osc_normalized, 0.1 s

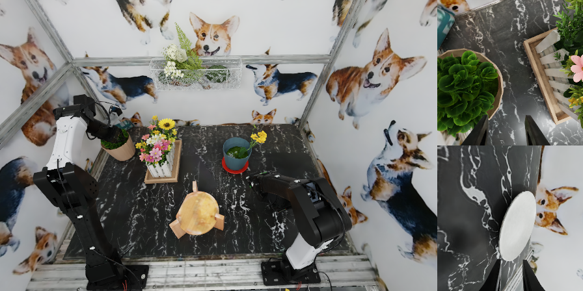R 226 -370 54, 0 -80 -60, 0 -60 80, 23. L 502 388 192, 42 -16 -89, -35 -94 -1, 40. Camera -60 -50 794, 64 -1 -77, -2 -100 0

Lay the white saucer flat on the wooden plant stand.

[0.000, 0.000, 0.000, 0.000, 0.000, 0.000, 0.49, 0.008, 0.011, -0.028, -0.008, -0.009, -0.028, 0.13]
